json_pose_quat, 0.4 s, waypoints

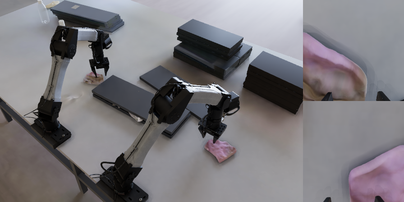R 403 -356 39, -2 0 -100, 4 -100 0, 48. L 410 359 33, -4 -1 -100, 84 -54 -3, 50. Camera -326 -648 937, 56 48 -67, 65 -76 0
{"right": {"position": [0.403, -0.356, 0.039], "rotation": [0.002, -1.000, -0.022, 0.008], "gripper": 0.048}, "left": {"position": [0.410, 0.359, 0.033], "rotation": [0.005, -0.877, -0.480, 0.018], "gripper": 0.050}}

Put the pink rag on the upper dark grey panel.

{"right": {"position": [0.406, -0.357, 0.022], "rotation": [0.001, -1.000, -0.022, 0.004], "gripper": 0.047}, "left": {"position": [0.415, 0.359, 0.022], "rotation": [0.003, -0.881, -0.473, 0.009], "gripper": 0.049}}
